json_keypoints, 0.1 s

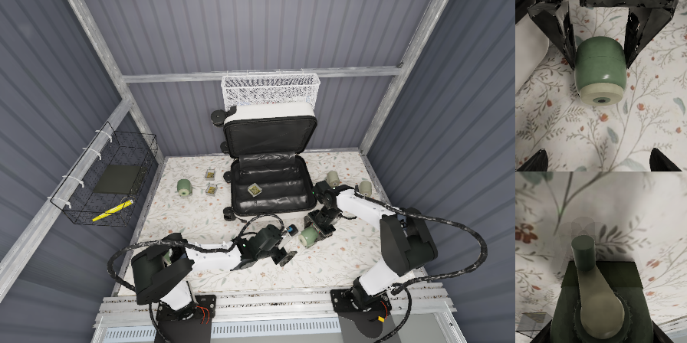R 227 -168 55, -16 32 -93, -88 -47 -1, 62. L 181 -68 79, 33 -71 -62, -90 -43 1, 78. Camera -124 49 873, 65 -1 -76, -4 -100 -2
{"right": {"points": [246.3, -206.5, 167.4, 263.9, -149.0, 55.6, 191.0, -187.5, 54.7]}, "left": {"points": [141.1, 17.7, 153.4, 136.8, -89.1, 80.1, 225.4, -46.6, 78.8]}}

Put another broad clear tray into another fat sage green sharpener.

{"right": {"points": [246.3, -206.5, 167.1, 260.6, -150.9, 55.3, 194.4, -185.7, 54.6]}, "left": {"points": [141.1, 17.7, 153.4, 136.4, -89.3, 80.1, 225.7, -46.4, 78.8]}}
